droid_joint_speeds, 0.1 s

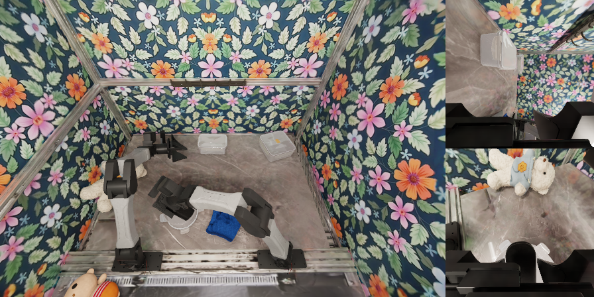R joints 66 120 94 -23 0 0, 214 177 88, 27 60 -75, 92 -40 0, 74. L joints 1 132 95 -6 74 -50, 477 142 144, 22 -96 -18, 5 -18 98, 69. Camera -115 -54 906, 63 -1 -77, -1 -100 0

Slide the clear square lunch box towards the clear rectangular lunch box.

[-0.02, -0.34, -0.22, -0.04, -0.05, 0.01, 0.00, 0.00, 0.00, 0.00, 0.00, 0.00, 0.00, 0.07]
